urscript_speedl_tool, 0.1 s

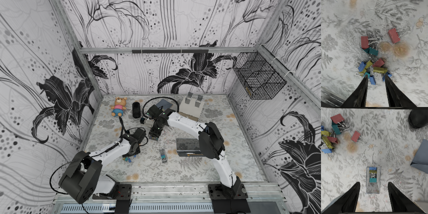R -49 792 454, -35 93 13, 28 -3 96, 60. L -193 831 335, -24 94 24, 93 15 34, 36. Camera 882, 0 76 64, 100 0 0

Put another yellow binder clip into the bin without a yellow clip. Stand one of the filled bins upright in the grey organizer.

speedl(in_tool([-0.037, 0.002, 0.093, 0.04, -0.17, 0.08]), a=5) # right
rq_move(88) # right
speedl(in_tool([0.005, 0.062, 0.014, -1.27, 0.14, 0.16]), a=5) # left
rq_move(156) # left
